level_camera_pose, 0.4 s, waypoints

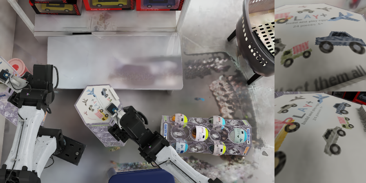R -75 1124 166, -56 68 48, 67 3 74, 72. L -424 1078 259, -75 61 27, 43 13 90, 72. Camera 1544, 0 97 23, 100 0 0
R481781291444568548567503574072 L394770315425561527543513590072

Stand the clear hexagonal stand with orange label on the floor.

R477781289438554557568500574032 L386776318417554516520502598032
